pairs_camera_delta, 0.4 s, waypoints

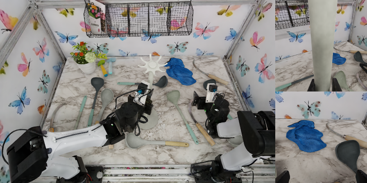R 352 8 871, 1 -66 75, 100 -2 -3, 93. L 47 -6 688, 46 -71 54, 89 39 -25, 19. Camera 835, -2 -56 -83

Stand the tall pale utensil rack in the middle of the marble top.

R: position x=+0 y=+0 z=+0 grip=+1 | L: position x=+2 y=+7 z=+1 rotation rx=+1.7 ry=+2.2 rz=-0.9 grip=-19
